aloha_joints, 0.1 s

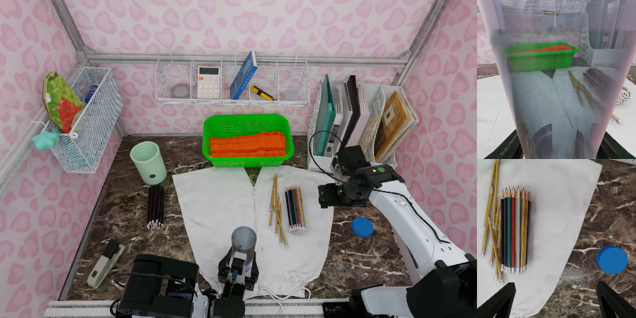R joints 10 77 70 -64 2 9, 288 -257 169, 33 2 -95, 2 -100 -2, 85. L joints -94 105 18 78 -80 -8, 148 31 109, 97 -24 -4, -24 -97 -2, 66. Camera -128 40 876, 64 0 -77, 0 -100 -1
[-1.648, 1.828, 0.309, 1.367, -1.397, -0.143, 0.71, 0.180, 1.337, 1.226, -1.114, 0.039, 0.163, 0.91]

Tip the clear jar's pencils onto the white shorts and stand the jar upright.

[-1.639, 1.929, 0.290, 1.352, -1.457, -0.166, 0.60, 0.407, 1.473, 1.332, -1.215, 0.100, 0.445, 0.87]
